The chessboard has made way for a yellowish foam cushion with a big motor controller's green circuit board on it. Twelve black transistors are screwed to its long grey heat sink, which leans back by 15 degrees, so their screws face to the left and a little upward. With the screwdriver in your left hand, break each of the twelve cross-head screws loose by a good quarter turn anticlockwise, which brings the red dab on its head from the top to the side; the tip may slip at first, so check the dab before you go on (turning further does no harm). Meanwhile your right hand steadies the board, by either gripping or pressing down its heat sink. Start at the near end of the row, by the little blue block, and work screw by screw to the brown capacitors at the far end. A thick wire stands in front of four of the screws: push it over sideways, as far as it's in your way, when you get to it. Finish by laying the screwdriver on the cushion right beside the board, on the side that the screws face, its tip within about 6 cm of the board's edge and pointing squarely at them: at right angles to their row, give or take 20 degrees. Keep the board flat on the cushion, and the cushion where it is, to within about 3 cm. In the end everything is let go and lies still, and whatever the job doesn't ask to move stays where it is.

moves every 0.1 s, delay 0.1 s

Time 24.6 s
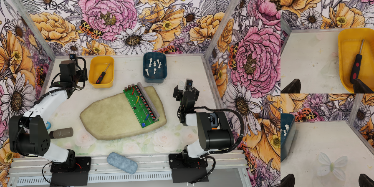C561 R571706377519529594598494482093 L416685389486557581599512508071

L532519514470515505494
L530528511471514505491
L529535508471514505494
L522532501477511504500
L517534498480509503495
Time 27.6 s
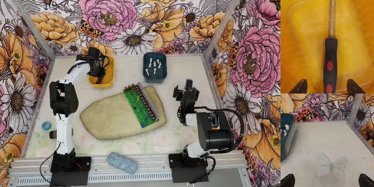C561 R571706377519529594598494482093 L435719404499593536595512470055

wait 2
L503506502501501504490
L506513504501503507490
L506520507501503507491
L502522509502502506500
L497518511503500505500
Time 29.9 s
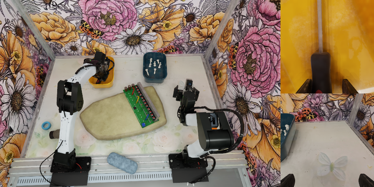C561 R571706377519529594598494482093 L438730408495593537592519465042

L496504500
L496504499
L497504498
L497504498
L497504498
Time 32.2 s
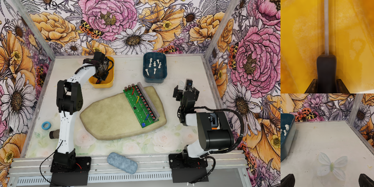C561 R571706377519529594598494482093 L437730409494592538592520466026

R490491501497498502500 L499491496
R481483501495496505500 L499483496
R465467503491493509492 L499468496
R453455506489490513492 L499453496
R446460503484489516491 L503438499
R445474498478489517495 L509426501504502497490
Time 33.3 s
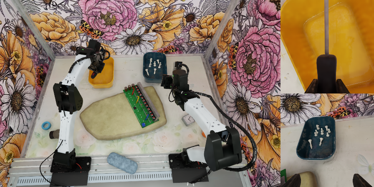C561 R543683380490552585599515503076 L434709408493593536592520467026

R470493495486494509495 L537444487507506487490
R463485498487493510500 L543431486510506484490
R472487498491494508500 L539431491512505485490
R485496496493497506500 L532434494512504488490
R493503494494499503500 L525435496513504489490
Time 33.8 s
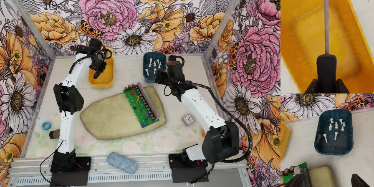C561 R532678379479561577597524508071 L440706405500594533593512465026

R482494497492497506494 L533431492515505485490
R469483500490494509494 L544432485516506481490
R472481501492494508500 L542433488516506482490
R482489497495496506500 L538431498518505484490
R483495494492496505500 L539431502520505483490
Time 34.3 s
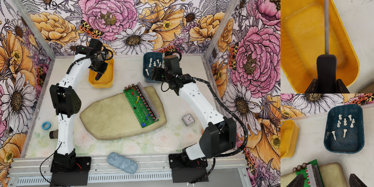C561 R525675380472565571595530510066 L446701400508594534593506463026

R473490495489494507495 L543438494519506480490
R475487498492495507495 L540440492517506482490
R482491497495496506500 L537437497517506484490
R493499493495498503500 L531435506518505486490
R483493495493497505500 L536439499518505483490
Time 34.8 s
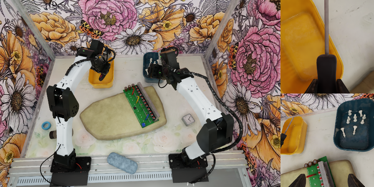C561 R519672380465568565593536512061 L452699398516591538592500462026

R473484498491495508500 L543439492519506480490
R475484500493495507494 L541439491518506481490
R484491496495496505494 L537435498518506483490
R494501492495498502500 L530434505518505486490
R484493494492496505500 L535439498518506483490
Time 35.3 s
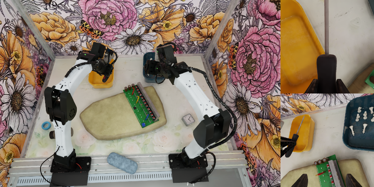C561 R513668380459569560590541513056 L457699396523588541592494461026

R471483497490494508500 L544441490519507479490
R472483498492494508500 L543441490518507480490
R481492494494496505500 L539435496518507482490
R493503490494498502500 L531432505518506485490
R486495493492496504500 L533435499518506483490
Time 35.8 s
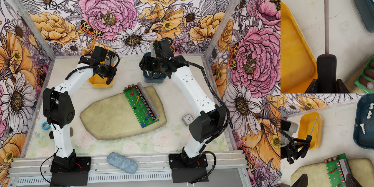C561 R507663380453570554587547514056 L463699393531585544591488459026

R486493496494496504500 L545437489520508478490
R487493497495497504500 L544438488519508479490
R492500493496498502500 L540434493518508481490
R495501493496499502500 L532430503518506483490
R495500495497499502500 L538432497519507480490
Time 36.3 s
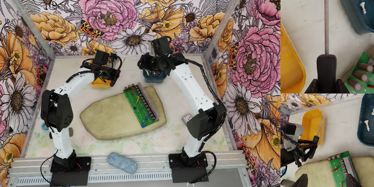C561 R505662380451571550586550514056 L469700390538580546589483457026

R495499496498499502500 L535435494518507481490
R496499497 L532436493517507483490
R497499499 L529433498517507485490
R498498500 L526433500517506486490
L528434496516507485490
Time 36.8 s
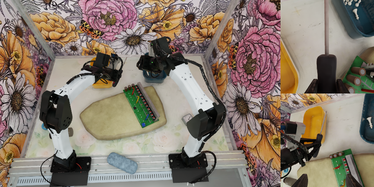C561 R503662379449572548585551514056 L472699390543576549587479456026

L541434488518508480490
L537439488517508482490
L540445486516508480490
L538448489516507480490
L531449492515506482490
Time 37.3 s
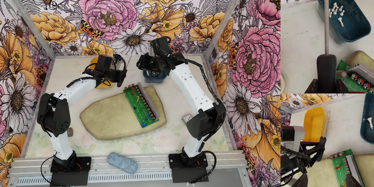C561 R503662379449571548585552514056 L480695387552568552583473452026

L531445492516506482490
L531440493517506482490
L529440492517506482490
L528440492516507483490
L526441493515506484490
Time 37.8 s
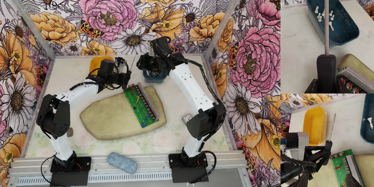C561 R503662379449571548585552514056 L487695384559560554579467449026

L523442493514506485490
L523444492514506486490
L522445491514506486490
L522445490514506486490
L519445492514505487490
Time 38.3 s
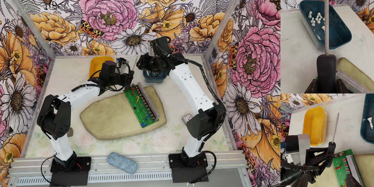C561 R503662379449571548585552514056 L491694383564554555577464447026

L516444493513505489490
L514444495513505489490
L512445495513505490490
L512446495512505490490
L512446495512505490490
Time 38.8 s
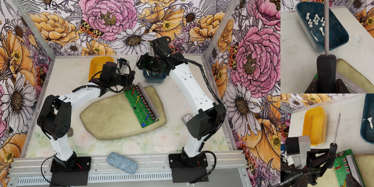C561 R503662379449571548585552514056 L493693383565552555575462446026

L511451495511504491490
L509462497509503494490
L505479499505502497490
L502494502
L500500503
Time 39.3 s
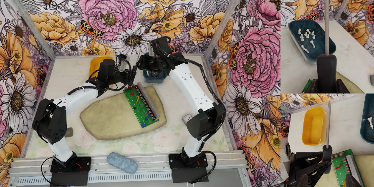C561 R503662379449571548585552514056 L496680381571541557570463439026

L499501503
L499503503
L499505502
L499506501
L499507501
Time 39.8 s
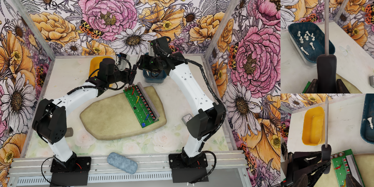C561 R503662379449571548585552514056 L496678381572540557570463438026

L499507501
L499507501
L499507501
L499507501
L500506501
L500505500
L500503500
hold
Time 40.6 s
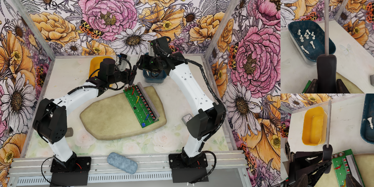C561 R503662379449571548585552514056 L496680381572541557570463439026

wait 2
R497506502
R493511505498500501500
R488519509498501501493
R484525513497501502493
R488520510498501502500
R489516511
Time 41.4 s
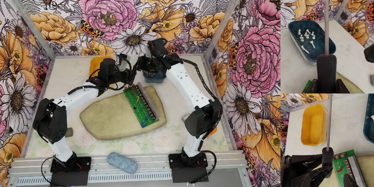C561 R500668381449573546584552512049 L496680381571541557570463439026

R491511511
R490509511
R492509508
R494509507500501501494
R495507507501501501494
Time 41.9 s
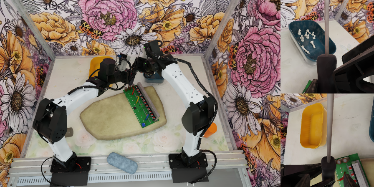C561 R496672384448572545584554512048 L496680382571541557570463439026

R496508507
R495509507
R495509506
R495509506
R497507505
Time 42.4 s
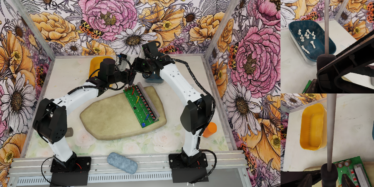C561 R494675385447572545583554511043 L496680382571541557570463439026

R498504504
R500503503
R500502502
R500502501
R500502501
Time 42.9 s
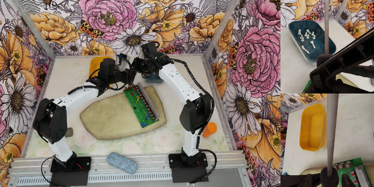C561 R493675386447571546583554511043 L496680382571541557570463439026

R500502501
hold
hold
hold
hold
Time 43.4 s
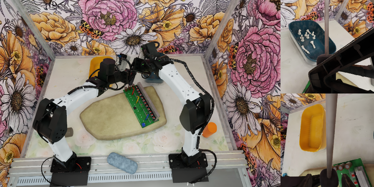C561 R493676387447571546583554511043 L496680382571541557570463439026

hold
R500501500499500499460
R500501500499500500460
R499499499499500500478
R499499499500500500478
R499499499500500500478
L500500500500500499530
L500500500500500499530
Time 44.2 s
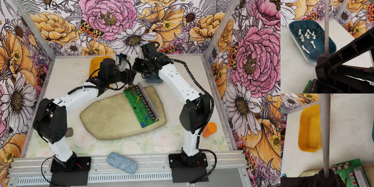C561 R494676387448572547584554511023 L496680382571541557570463439028

L500500500500500499525
hold
R499498499
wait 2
L493496494
L486492489
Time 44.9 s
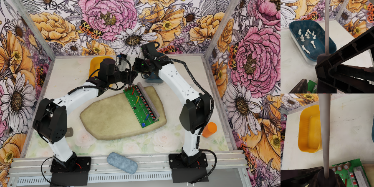C561 R494676387449572547584554510023 L496680382571541557570463439054

L478489477503498497500
R502496502 L471482468506495493500
R503495504 L473480470507494492500
R501494501499500504490 L478480473510490488500
R499494497496500506490 L481485475513487485500
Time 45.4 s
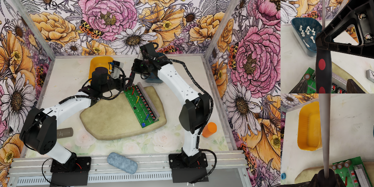C561 R493677386449573545584553510023 L488680371572535560570461440054

R496493492492501511490 L479493471514484482500
R496494488487502514490 L482489469515483480500
R495495485484502516490 L482480472518482478500
R495494483484502516490 L481474477518482478500
R496494485487501513490 L482472485516484482500
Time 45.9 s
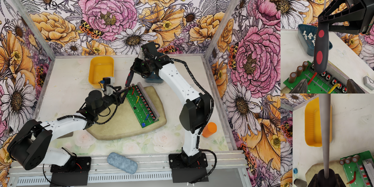C561 R491676383440571538577563503023 L483684356566515574571456445054

R496494486488501512490 L482474489514485484500
R498495486490501510490 L483477490512486486500
R499495487490501509490 L484484488510488488500
R500496487491501508490 L486489490507490490500
R501496488493500507490 L488494493505491492500
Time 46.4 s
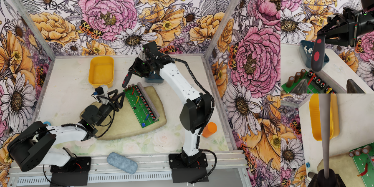C561 R489675380433568531569572493023 L479678350556492582570452447054

R502496489494500506490 L491499496503493495500
R501495488493500507490 L494504499501494498500
R500493487492501509490 L496505501500496500500
R500493485491501511490 L498507501499497501500
R500491485492501510490 L499509501498498502500
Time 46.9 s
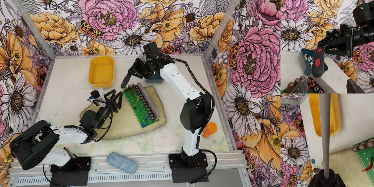C561 R488676378429566525565575486023 L477674348550482585569450449054

R501486489496500509490 L499511501497498503500
R501482492500500507490 L500511501497499503500
R501483493501500506490 L500509501498499503500
R502485493501500504490 L501508501498500503500
R503487494501499504490 L501506501498500503500
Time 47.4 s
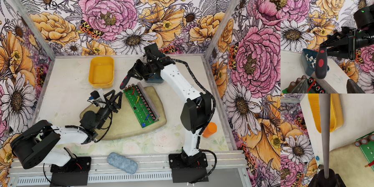C561 R487676376427564522561577480023 L476675348549483586570449450054

R503488494501499504490 L501504500
R502489494501499503490 L501502500
R501492497
R500497499 L500497500
L500496499
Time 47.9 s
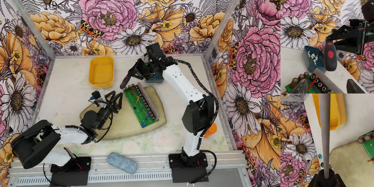C561 R488672375424562522559579481023 L476678349549487586572450452054

R500502501 L500495499
R500503501 L500495499
R500503501 L499495500
R500503501 L499496500
R500503501 L500497500
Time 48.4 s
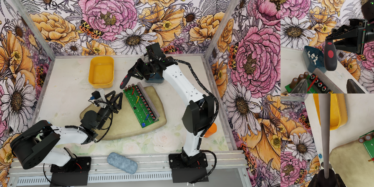C561 R488672375424561522558579481023 L476678348549487586572451451054

R500503501
R500502501
R500502501
R500502501
R500502501
R500503501
R500502501
R500502501
R500502501
R500502501
R500502501 L505496506501499499500
R500502501 L509494512
R500502501 L515492521502498499493
R500502501 L518495526501498500493
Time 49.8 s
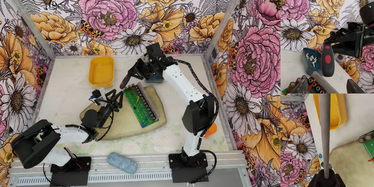C561 R488672375424561522558579481023 L478675350549484586571450450053

L513500521500498500495
L510501520
L507503519
L508503521
L506506516
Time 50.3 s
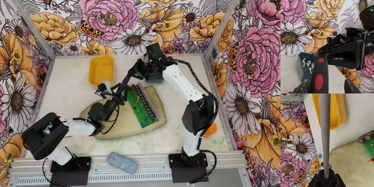C561 R488673375424562521559579481023 L484672358547481586571450450048

L506508514497500503495
L506509512497501503495
L507509513497501503500
L508509512498501502500
L508509511497501502500
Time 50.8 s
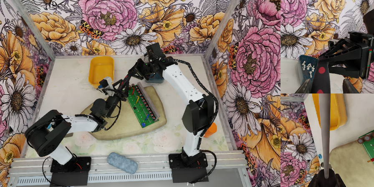C561 R488673375424562522559579481023 L485670362546481587571450451043

L508509511497501502500
L506508510498502502500
L505508508498502502500
L504509506498502502500
L503509505498501502500
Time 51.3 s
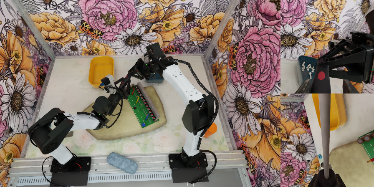C561 R488673375424562522559579481023 L487670364546481587572450451043

L503509505498501502500
L503509504498501502500
L503509504498501502500
L502508503498501502500
L501506503
L500503502
